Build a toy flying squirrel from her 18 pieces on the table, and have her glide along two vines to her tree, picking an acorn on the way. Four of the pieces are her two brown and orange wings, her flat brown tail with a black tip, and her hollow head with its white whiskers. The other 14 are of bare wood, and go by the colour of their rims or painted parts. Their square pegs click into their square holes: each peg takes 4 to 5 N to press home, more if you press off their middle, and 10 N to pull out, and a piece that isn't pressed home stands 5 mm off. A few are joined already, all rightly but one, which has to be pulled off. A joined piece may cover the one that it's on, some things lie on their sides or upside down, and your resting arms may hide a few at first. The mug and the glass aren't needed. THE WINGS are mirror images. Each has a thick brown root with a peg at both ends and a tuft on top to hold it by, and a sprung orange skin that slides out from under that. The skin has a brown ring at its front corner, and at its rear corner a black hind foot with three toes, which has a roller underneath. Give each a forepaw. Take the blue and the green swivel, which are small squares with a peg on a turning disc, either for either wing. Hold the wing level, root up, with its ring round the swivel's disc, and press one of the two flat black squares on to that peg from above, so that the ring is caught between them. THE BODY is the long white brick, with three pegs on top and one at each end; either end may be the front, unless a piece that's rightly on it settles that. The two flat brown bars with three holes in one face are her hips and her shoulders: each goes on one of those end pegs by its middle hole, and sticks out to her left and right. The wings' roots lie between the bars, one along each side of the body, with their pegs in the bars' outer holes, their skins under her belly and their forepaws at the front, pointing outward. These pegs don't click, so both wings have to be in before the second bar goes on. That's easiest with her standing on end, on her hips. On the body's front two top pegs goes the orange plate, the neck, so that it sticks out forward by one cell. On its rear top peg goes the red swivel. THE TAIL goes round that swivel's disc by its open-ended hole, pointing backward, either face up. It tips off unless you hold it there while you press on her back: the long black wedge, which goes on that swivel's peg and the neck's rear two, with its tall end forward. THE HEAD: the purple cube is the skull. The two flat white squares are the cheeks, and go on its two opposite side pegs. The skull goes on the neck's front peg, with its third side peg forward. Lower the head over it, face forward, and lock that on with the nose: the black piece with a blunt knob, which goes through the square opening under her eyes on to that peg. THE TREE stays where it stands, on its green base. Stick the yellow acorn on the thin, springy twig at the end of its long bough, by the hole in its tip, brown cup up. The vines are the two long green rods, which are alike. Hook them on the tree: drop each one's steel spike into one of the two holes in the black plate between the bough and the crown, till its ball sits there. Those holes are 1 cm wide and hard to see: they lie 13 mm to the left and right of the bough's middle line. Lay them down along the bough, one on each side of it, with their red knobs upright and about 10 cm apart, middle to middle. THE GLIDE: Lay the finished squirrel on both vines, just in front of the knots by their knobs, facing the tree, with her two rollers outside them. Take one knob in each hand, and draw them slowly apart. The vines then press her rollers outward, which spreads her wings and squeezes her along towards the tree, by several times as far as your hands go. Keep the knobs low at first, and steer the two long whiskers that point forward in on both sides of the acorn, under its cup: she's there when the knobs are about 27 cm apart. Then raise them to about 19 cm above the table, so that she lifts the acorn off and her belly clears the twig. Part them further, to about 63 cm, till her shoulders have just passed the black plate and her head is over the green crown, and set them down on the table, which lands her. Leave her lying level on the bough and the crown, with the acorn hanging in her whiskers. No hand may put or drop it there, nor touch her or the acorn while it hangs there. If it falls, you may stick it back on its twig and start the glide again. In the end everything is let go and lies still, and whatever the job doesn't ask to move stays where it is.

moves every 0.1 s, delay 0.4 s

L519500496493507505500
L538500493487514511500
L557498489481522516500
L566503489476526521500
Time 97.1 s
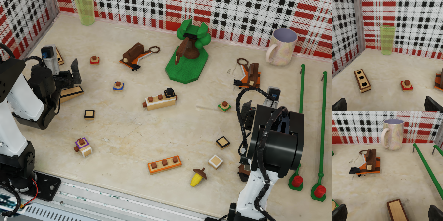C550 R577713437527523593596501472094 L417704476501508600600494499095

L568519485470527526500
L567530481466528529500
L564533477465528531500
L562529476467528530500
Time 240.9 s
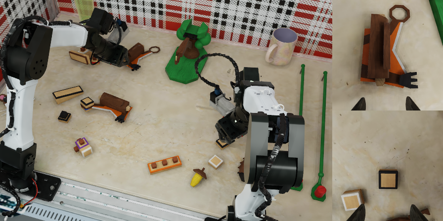C550 R547721414485596522581499558052 L463725498539582542585486449050

L501482519511501499500
L502483518510501499500
L502485515509500499500
L501488511506500499500
L500492507504499499500
L499493506503500499500
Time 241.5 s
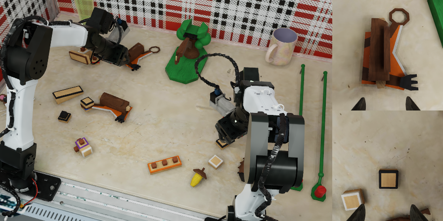C550 R547721414485597521581500558052 L463724499539581544584488447050

L499493506503500499500
L499494505
L499494505
L499494505
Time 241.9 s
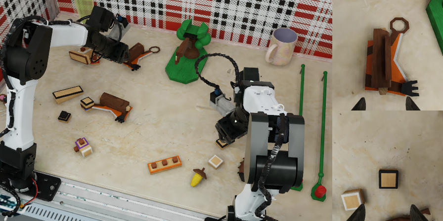C550 R547721414485597521581500558052 L464722501540579547584490447050

L499494505
L499494505
L499494504
L499495504
L499495504
L499495504
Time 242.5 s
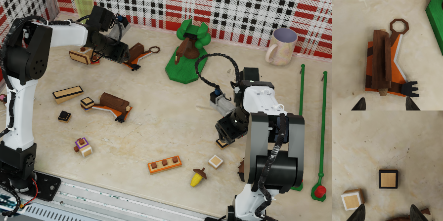C550 R547721414485597521581500558052 L464722501540578548584490446050

L499495504
L499495504
L499495504
L499495504
L499495503
L500496503
L500497502
L500497501
L500497501
L500497501
R499503502 L502500503
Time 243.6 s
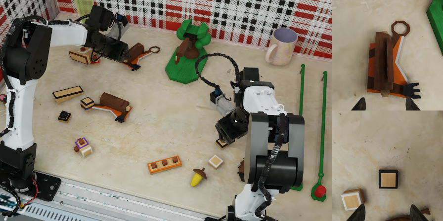C550 R547721414485597521581500558052 L463722502540578549584491446050

R499506503 L503503505
R497515506 L506510510
R495521508 L508518513
R495519507 L506521510
R495520504501499500500 L506521506
R494517504 L506516505
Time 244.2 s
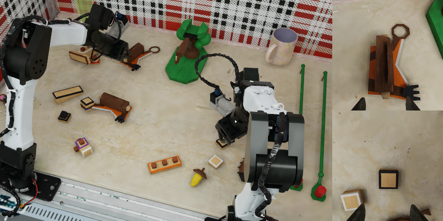C550 R547722414485597521581500558052 L464720503540577550584491446050

R494518504 L507512507
R494515502 L507510505
R494513501 L506511503
R494512501 L506512502
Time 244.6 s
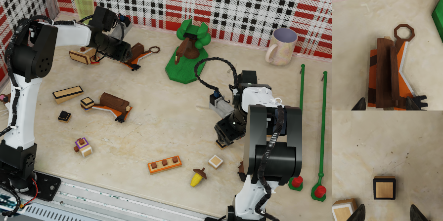C550 R547727416485597521582500558052 L465725507540577549584491446050

R494513500 L506512503
R495514499 L506512502
R495512498 L506512502
R495511499 L505511501
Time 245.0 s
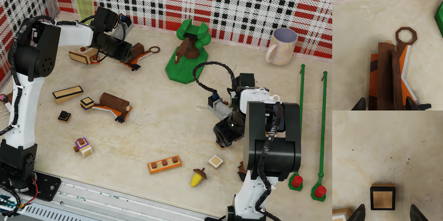C550 R546730418485597522581499558052 L466727509540577550584491446050

R495509498 L504510501
R495508497 L503508499
R496507496 L503507499
R496506496 L503507499
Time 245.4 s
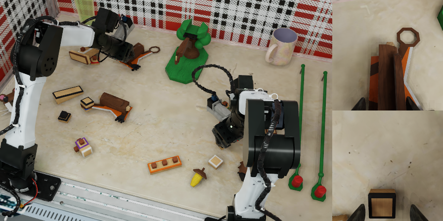C550 R546732418485596522581499558052 L467729510540577550584491446050

R496506496 L503507498
R496506496 L503507498
R496506496 L503508498
R496506496 L503508498
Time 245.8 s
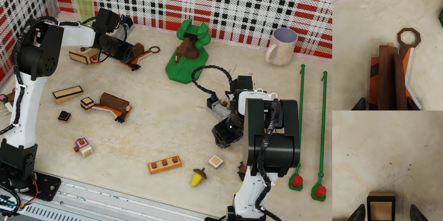C550 R546733419485596522581499558052 L467729511540576550584491446050

R496506496 L503508498
R496506496 L503508498
R496505496 L502508498
R497503497 L502507498
L502504498
L503502498
L503501498
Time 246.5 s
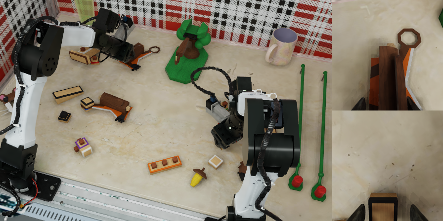C550 R545734418485596522581499559052 L467730511540577550584491446050

L502501498
L502501499
L502501499
L502501499
L502502499
L502502498
L501502498
L501501499
L501501499
L501501499
R501499501501500500460 L501501499499499500460
R500499501501500500460 L501501499499499500460
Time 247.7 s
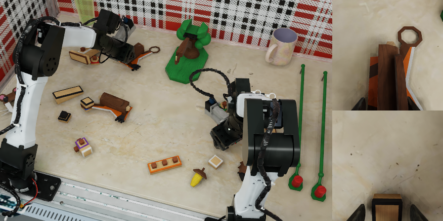C550 R544735418485597521581499559052 L467730511540577550584491446050

R500499501500500500465 L501501499499499500468
R500499501500500500471 L500502498499500500473
R500499501500500500471 L500502498499500500473
R500499501500500500471 L500502498499500500473
L500502498
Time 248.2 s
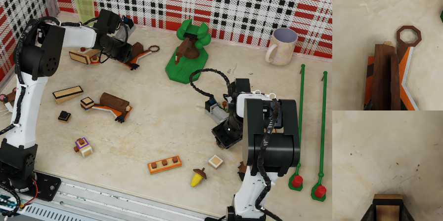C550 R544735418485597521581499559030 L467730511540577550584491447027

L500502498
R500492501 L500502498
R500485501 L500502498
R502473509 L500502498
R504461520501498500490 L500502498
R507456538502496500490 L500502498
R510461548500494500490 L500502498
R512471552497493500490 L500502498
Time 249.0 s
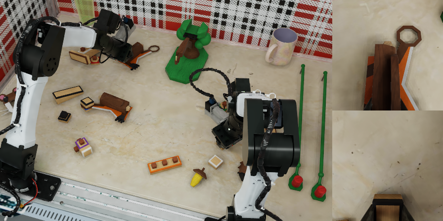C550 R544734417485597520581500559030 L467730511540577550584491447028

R514476550494492500490 L500502499
R513474548494492501490 L500502499
R512471549495491501490 L500502499
R509486532495493502490 L500502499
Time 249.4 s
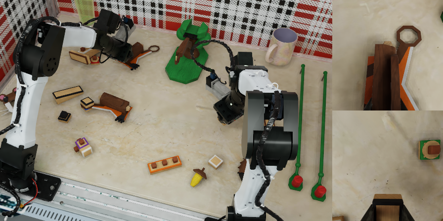C550 R546720433486596526579496561030 L467730511540577550584491447028

R506502515494495502490 L500502499
R503516496492497503490 L500502499
R502518494494498503490 L500501499
R502510497498499503490 L500494498
